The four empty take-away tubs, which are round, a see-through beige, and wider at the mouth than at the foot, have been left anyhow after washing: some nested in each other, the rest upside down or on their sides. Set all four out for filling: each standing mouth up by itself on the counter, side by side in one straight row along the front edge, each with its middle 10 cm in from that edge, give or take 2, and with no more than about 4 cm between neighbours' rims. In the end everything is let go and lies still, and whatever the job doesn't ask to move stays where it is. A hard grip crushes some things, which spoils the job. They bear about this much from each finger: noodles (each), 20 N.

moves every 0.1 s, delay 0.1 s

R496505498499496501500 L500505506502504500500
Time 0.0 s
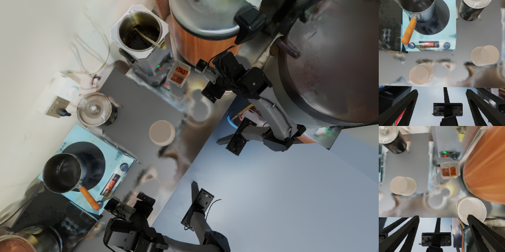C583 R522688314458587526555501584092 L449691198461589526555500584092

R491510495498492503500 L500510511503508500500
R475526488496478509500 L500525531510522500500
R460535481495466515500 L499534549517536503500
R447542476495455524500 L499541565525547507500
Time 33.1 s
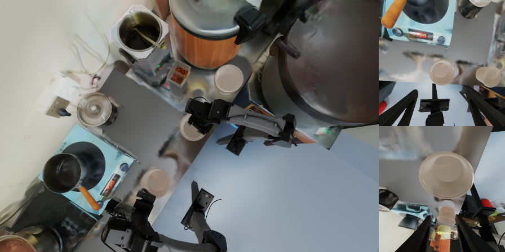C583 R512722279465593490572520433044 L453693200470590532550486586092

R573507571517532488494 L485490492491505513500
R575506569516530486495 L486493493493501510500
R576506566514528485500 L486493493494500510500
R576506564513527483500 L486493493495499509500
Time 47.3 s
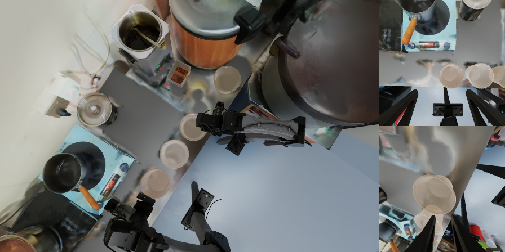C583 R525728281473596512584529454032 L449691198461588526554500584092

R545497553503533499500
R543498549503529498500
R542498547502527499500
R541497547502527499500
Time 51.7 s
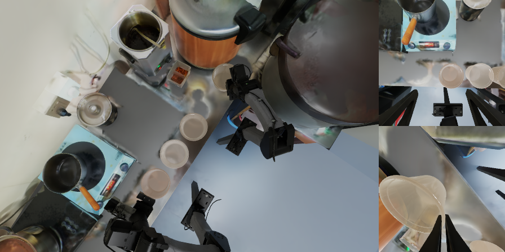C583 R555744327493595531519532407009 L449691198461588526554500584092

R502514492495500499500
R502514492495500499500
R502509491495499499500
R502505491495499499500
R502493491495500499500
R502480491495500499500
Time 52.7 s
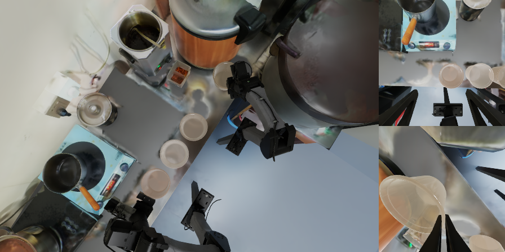C583 R555738327494595530520531407009 L449691198461588526554500584092

R501494493
R500493495
R500493496
R500493497
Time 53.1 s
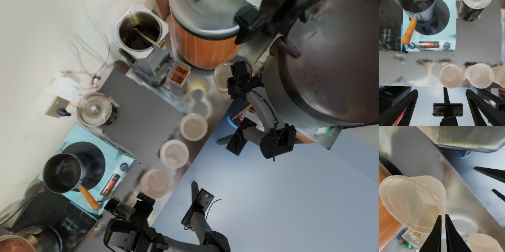C583 R556738326494596528520529406009 L449691198461588526554500584092

R500494498
R500496498
R500498498
hold
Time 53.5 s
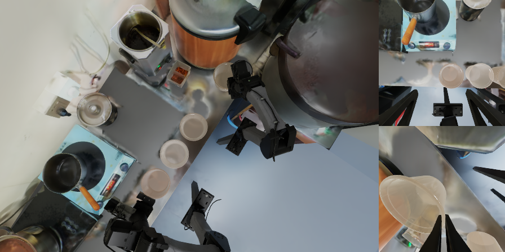C583 R556737326494596527520528406009 L449691198461588526554500584092

hold
hold
hold
hold
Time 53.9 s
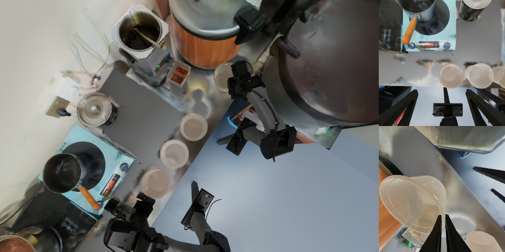C583 R556737326494596528520528406009 L449691198461588526554500584092

hold
R495500495500496500500
R490499489500491500500
R478499469499476500500
R467501449498463500500
R466510435495455499500
R470518429493453498500
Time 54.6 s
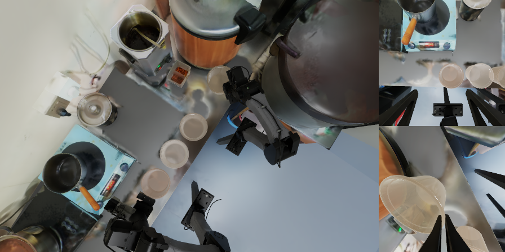C583 R547734315485594529548533419009 L449691198461588526554500584092

R482528445493465498500
R491533462493476498500
R497529480494488499500
R496522490496493500500
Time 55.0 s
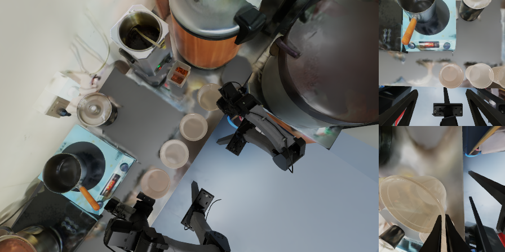C583 R544741301482597519571526434009 L449691198461588526554500584092

R494513496498496502500
R493509498499497503500
R493508498499498503500
R493507498499498502500
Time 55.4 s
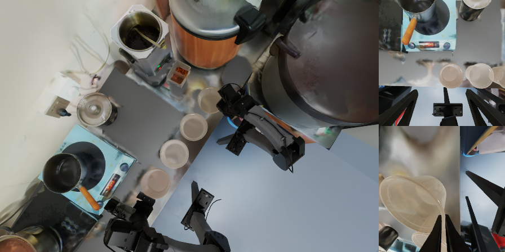C583 R544742301482597518572525436009 L449691198461588526554500584092

R493507498499498502500
R493507498499498502500
R495506499
R497504499
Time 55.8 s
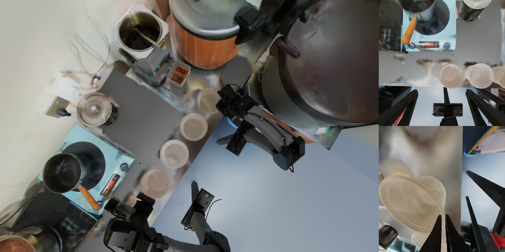C583 R543743301480596518573526437009 L449691198461588526554500584092

R498503499
R499502499
R500502499
hold
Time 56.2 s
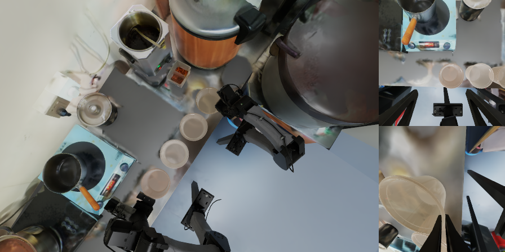C583 R542744301479596517573527437009 L449691198461588526554500584092

R501501499
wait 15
R501499500500500500512
R501497500500500500512
R502486499500500500512
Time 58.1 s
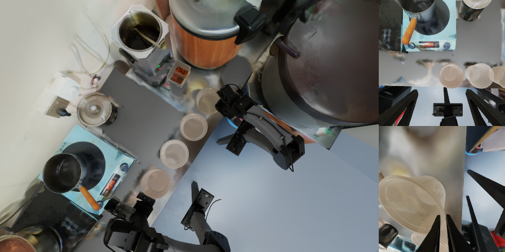C583 R542744301479596517573527437020 L449691198461588526554500584092

R503475498500500500506
R503456498
R503442499
R501438499503493500508
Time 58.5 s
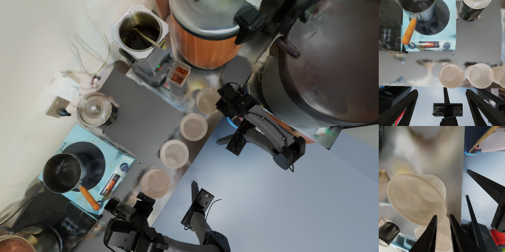C583 R542734301478596518573528438025 L449691198461588526554500584092

R501442498504486497508
R495450501509471493520
R489455505514460491517
R485458510519451490526
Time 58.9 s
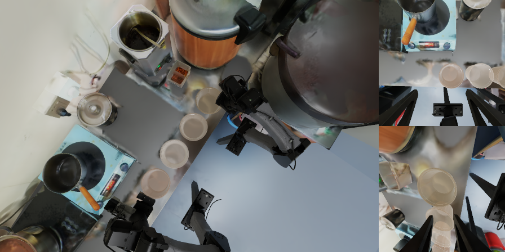C583 R538717303475595521584532457048 L449691198461588526554500584092

R484457514522446490518
R482456517525444490525
R481456518526442490517
R479456518526441490517
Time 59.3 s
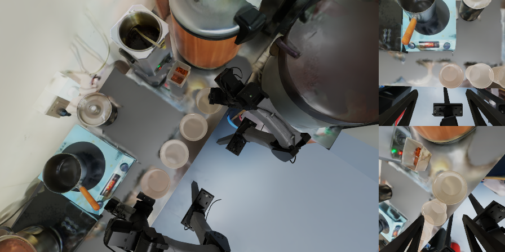C583 R532707306471593524596529503078 L449691198461588526554500584092

R478455518527440491509
R478457516525442492506
R479459513524444493500
R485468508518456494500
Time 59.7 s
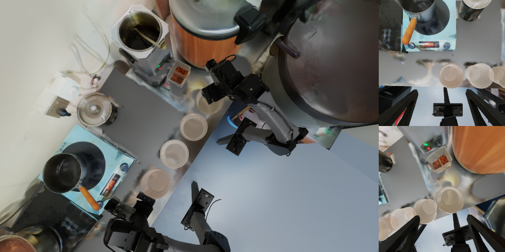C583 R524694313464589528576511564091 L449691198461588526554500584092

R489476504513467496500
R496485501508480498500
R498489500505488500500
R499490500503493502500
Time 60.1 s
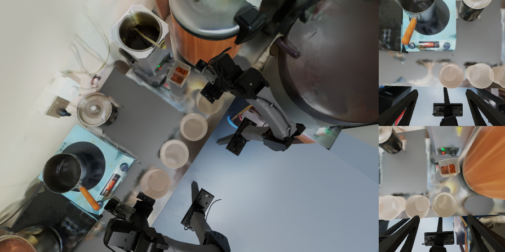C583 R522691314462589526557501582091 L449691198461588526554500584092

R499490501502496503500
R499489502502497504500
R499489502502498504500
R499491502502499503500
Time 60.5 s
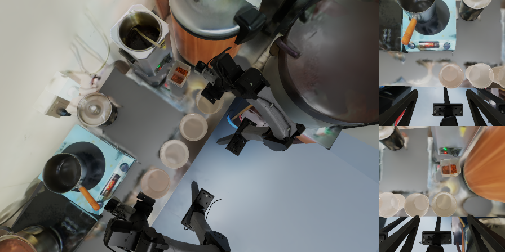C583 R522690314460588525555501584091 L449691198461588526554500584092

R499494501
R499497500
hold
hold
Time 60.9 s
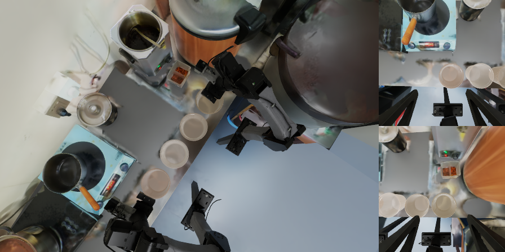C583 R521688314459587526554501584091 L449691198461588526554500584092

hold
hold
hold
hold
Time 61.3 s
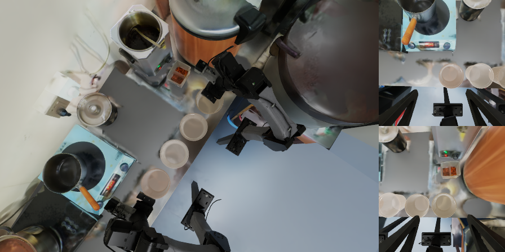C583 R521688314459587526554501584091 L449691198461588526554500584092

hold
hold
hold
hold
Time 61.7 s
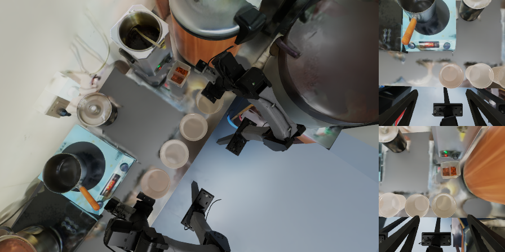C583 R521688314459587526554501584091 L449691198461588526554500584092

hold
hold
hold
hold
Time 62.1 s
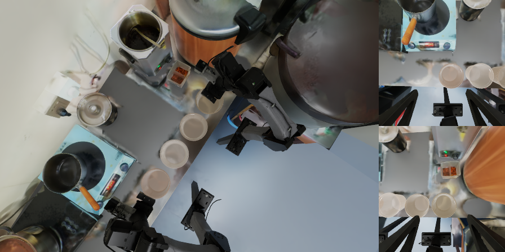C583 R521688314459587526554501584091 L449691198461588526554500584092

done
